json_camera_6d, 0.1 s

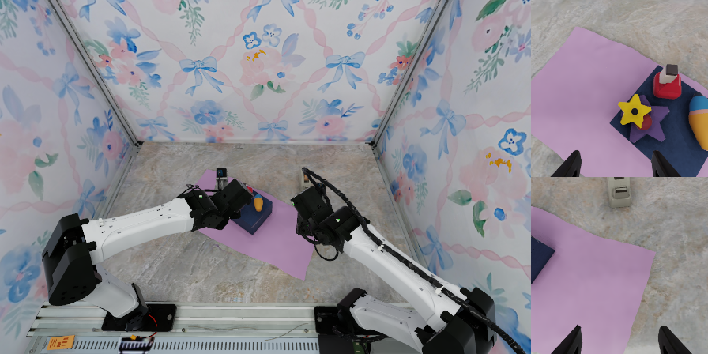R 144 135 734, 6 8 100, 99 8 -6, 58. L -130 81 776, -7 -9 99, 100 -3 6, 56. Camera 822, 1 -62 -78
{"right": {"position": [0.144, 0.135, 0.734], "rotation": [0.086, -0.994, 0.071, 0.995, 0.082, -0.065], "gripper": 0.058}, "left": {"position": [-0.130, 0.081, 0.776], "rotation": [-0.024, -0.995, -0.094, 0.998, -0.030, 0.064], "gripper": 0.056}}

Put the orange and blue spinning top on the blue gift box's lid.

{"right": {"position": [0.144, 0.134, 0.734], "rotation": [0.088, -0.994, 0.070, 0.994, 0.083, -0.065], "gripper": 0.059}, "left": {"position": [-0.150, 0.083, 0.769], "rotation": [-0.041, -0.993, -0.109, 0.998, -0.046, 0.043], "gripper": 0.057}}
